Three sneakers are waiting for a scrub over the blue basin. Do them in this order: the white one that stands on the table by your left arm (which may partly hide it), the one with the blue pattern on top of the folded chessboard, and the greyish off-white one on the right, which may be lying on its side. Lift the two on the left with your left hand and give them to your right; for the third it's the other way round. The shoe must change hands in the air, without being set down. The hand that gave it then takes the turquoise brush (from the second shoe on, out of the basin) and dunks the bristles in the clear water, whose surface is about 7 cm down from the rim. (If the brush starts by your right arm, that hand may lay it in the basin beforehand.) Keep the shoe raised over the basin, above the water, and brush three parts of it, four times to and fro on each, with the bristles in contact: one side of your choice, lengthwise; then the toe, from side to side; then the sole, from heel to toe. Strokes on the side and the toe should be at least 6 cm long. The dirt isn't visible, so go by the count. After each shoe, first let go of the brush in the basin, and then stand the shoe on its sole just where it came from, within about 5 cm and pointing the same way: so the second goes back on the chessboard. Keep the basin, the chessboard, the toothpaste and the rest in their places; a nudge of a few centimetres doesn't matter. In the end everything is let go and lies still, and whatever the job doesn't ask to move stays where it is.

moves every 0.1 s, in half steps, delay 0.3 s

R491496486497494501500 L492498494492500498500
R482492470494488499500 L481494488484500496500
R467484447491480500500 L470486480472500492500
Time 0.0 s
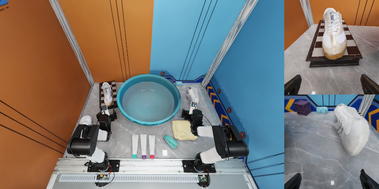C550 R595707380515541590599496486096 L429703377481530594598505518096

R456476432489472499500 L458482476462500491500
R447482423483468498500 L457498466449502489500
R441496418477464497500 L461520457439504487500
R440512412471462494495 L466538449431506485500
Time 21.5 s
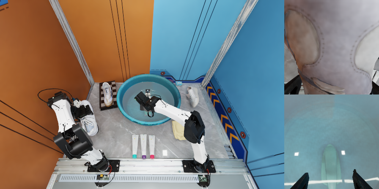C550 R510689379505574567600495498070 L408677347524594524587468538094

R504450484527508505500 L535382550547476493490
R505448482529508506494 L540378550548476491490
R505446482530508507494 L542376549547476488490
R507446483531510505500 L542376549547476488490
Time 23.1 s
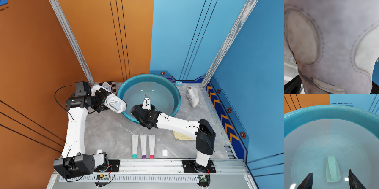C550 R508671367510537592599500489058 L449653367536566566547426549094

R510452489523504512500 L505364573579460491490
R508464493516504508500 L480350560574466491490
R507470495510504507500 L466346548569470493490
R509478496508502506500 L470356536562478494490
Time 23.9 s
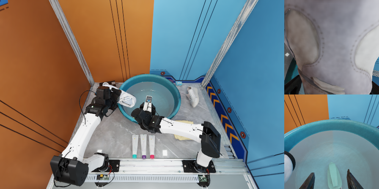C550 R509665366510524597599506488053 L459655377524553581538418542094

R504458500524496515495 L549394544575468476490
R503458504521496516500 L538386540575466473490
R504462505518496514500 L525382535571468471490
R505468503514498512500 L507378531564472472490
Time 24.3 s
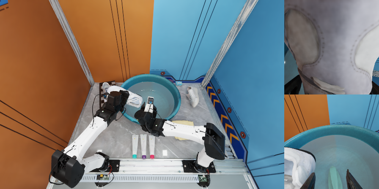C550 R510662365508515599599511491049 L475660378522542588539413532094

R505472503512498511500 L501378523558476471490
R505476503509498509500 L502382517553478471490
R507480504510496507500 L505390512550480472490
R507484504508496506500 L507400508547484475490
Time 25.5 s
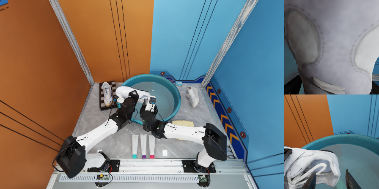C550 R510656367506503600598519494049 L486658381514521597533407516094

L487406507535488475490
R502496501 L488406505535488475490
R499494502 L490410506534490477490
R500496500 L494418503529494479490
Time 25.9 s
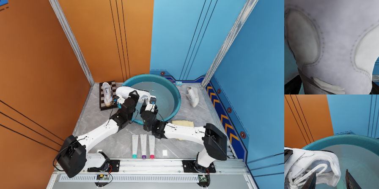C550 R510656367505503600598519495049 L485658381513520597532406515094

L496428503525496482490
L497438501522500484490
L500446500518500487490
L503456499514502489490
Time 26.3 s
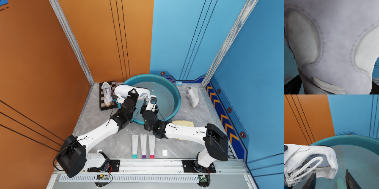C550 R510655367503502600598521496049 L484653382509513599528404510094

L504472500510502494490
L504486502505502496490
L504492502
L504498502
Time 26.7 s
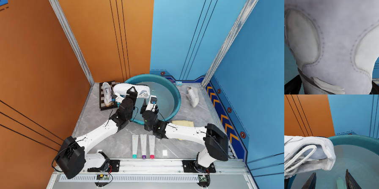C550 R510655367503502600598521496049 L483647382509505599523403503094

L504500502
L504500502
L504500500
hold
L503504499
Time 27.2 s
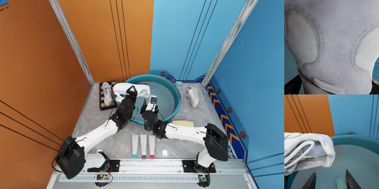C550 R510655367503502600598521496049 L484646382509504600522402502094

L502506501
L502506501
L502506501
L502506501
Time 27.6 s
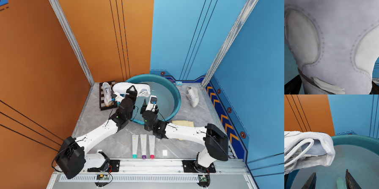C550 R510655367503502600598521496048 L484645382509504599521402502094

R499496515 L500506500
R500494531501500503500 L500506500
R498494548 L500504500
R492492559 L500504500
R481494544
R476502542
R475506539
R477504540
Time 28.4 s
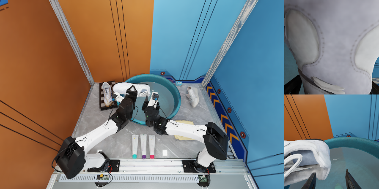C550 R513654375506502600597522494048 L484646382509504599522402502094

R480504539
R479504532
R478504529
R479504527
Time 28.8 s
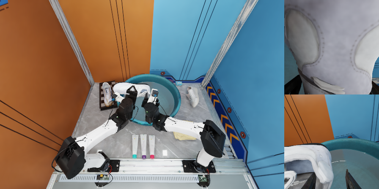C550 R512654379505502600597522495048 L484646382509504599522402502094

R482506527
R482506522
R482506518
R482506513
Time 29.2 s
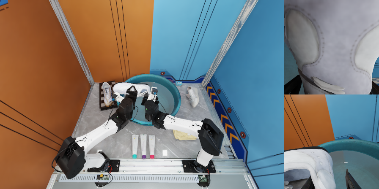C550 R512654383504502600597522495048 L484646382509504599522402502094

R481508510
R484508510
R483508507
R488506501
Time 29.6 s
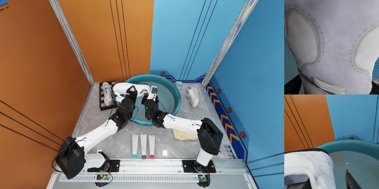C550 R512654384504502600597522496048 L484646382509504599522402502094

R492502498502498501460
R495498497501498503460
R495500497501500503470
R497494496503500508479
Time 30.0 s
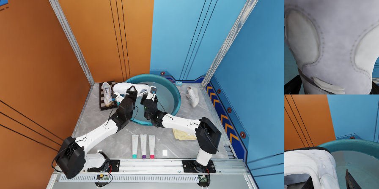C550 R510655384503503600598522496030 L484646382510504599522402502094

R497496496503500508478
R497494496503500508478
R498496499503500508490
R498496499503500508490
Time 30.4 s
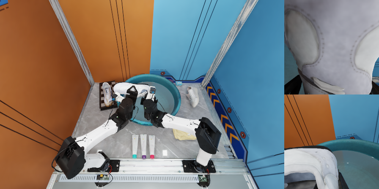C550 R510655384503503600598519497022 L484646382510505599523403502094

R498496499503500508490
R498494499503500508490
R500496500503500508490
R500496500503500508490
R500496500503500508490
R500496500503500508490
R500496500503500508490
R500494500502500505490
R500494500502500505490
R500494500
R500494500
R500494500 L500500500501500498514
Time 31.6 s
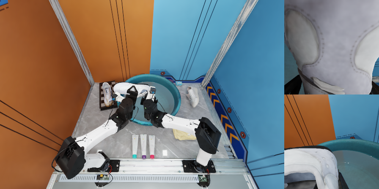C550 R510655384503503600598519497022 L484646382510505599524403502094

R500494500
R500494500
R500496500 L500510500496500507500
R501498498500500491490 L500518500495502513500
R501498498498500490490 L500520500494502515500
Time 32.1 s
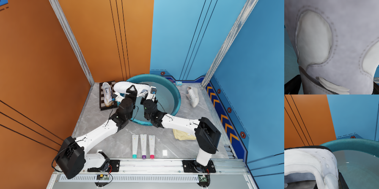C550 R510655385504502600597525496022 L484644382510501600517401500096

R500498500498500490490 L500518473493502514500
R500498500498500490490 L499516445494502512500
R512492508498498490490 L494518420492504516500
R520486517497494492490 L493524409489504521500
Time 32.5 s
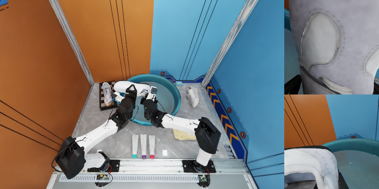C550 R510655385504502600597526496022 L484643382510501600516401499096

R527478523497490494490 L490538411484504527500
R546462533495486497490 L496558442479506536500
R562444537496480498490 L502574470473510544500
R570428534497476501490 L508582488472512551500
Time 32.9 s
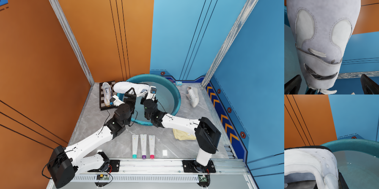C550 R510656386500503600598522499022 L485637367516498599514401496096

R570420530499472502490 L516582499471518552500
R564426524499466502490 L521568502472524549500
R558438519497460496490 L524560510472526549494
R555442515497456494490 L526564516472528551494
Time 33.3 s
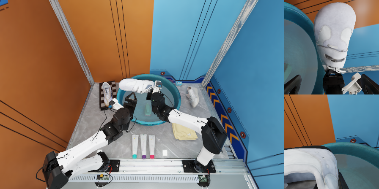C550 R522650395494506600598520504022 L486643363520509598528404503096

R554442508499454493490 L529572522471530552495
R555436503501452494490 L528576524468532553500
R552430495505448491490 L528580528467534555500
R550422490508446488490 L530580529466536557500
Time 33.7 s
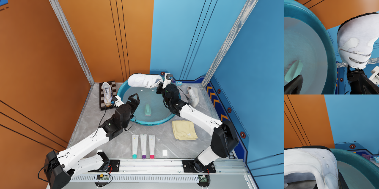C550 R535645401480509598597519518022 L490647365528521594543410507091

R545420483515444485490 L529586531465536559500
R538422475518442482490 L529592531465536559500
R529436466521442477490 L528598528465534559500
R523446460524444472490 L525600526465534559500
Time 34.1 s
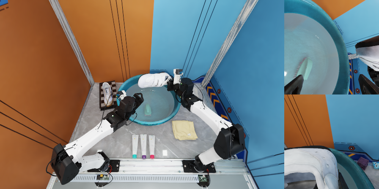C550 R548641405463513592593514535022 L495654372534538586562422510090

R517460455525446468490 L526604525464532560495
R513468453527448465490 L524608524466530561495
R510478454528452463490 L524612519466528561495
R510486455529456461490 L524616515466526561500
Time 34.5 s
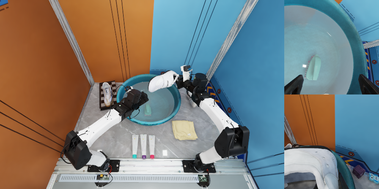C550 R556636405445511583583500555022 L501664378535557575580440509088

R505494460528460463490 L522612509469524560500
R503502463525466465490 L518604505472520558500
R499504468518472473490 L506590497478516552500
R498506474514478478490 L498578495481512546500
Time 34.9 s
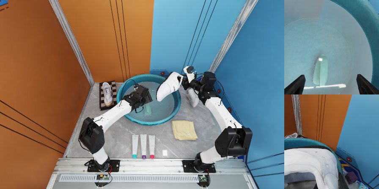C550 R561635402433510573570476567022 L508676385527572564592460505084

R498506478509482482490 L492568494482510543500
R498506481506484485490 L492562494484508539500
R502506483503488486490 L490560493485506537500
R501506485501488489490 L488560489484506535500
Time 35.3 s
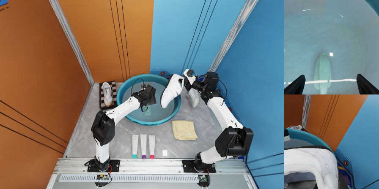C550 R561635399427511568559459570022 L512685386520580557597475501084

R500508487497490492490 L485556490485504533500
R500510487497492494490 L483552489487504529500
R499508488494492495490 L483550489487504529500
R502508488496492495490 L483550489487504529500
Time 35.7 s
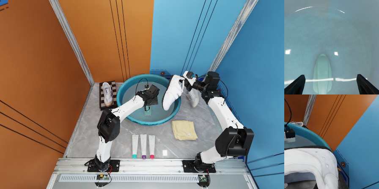C550 R561635399426512566553451569022 L514688387514582555599483499084

R502508488493492496490 L485548490488504528500
R501508489492494498490 L482546486487504525500
R498508490491494500490 L479542484488502523500
R498508490490494502490 L478538486489502521500
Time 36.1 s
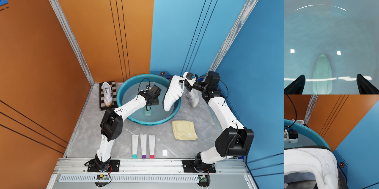C550 R562635398425513565550447568022 L515690388511583554599488499084

R498506490490494502490 L480536487490502520500
R499508493490496502490 L480538487490502520500
R500508496490498502490 L481536488491502518500
R499510497493498501490 L487524491494502512500
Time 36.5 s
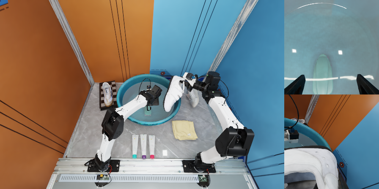C550 R562635398424513564549447569022 L515691388509584553600490499084

R501510498 L492510494497502505500
R500506500 L495500497
hold
hold
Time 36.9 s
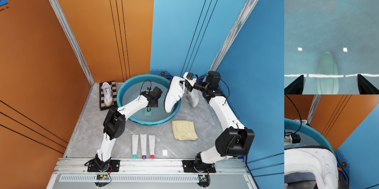C550 R562636397423515562548450572022 L513696386503587549600498498084

hold
hold
L502494501
L504492502
